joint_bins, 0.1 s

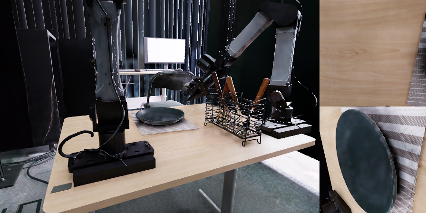R joints 23 91 45 -10 -43 42, 273 -69 94, 10 78 -61, -6 -61 -79, 24. L joints -7 80 69 -70 -1 -7, 267 282 167, 17 0 -99, 0 -100 0, 25. Camera -423 365 249, 89 -38 -24, -39 -92 0

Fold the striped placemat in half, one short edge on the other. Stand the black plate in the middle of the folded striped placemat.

128 126 129 126 128 129 66 128 128 128 128 128 128 71
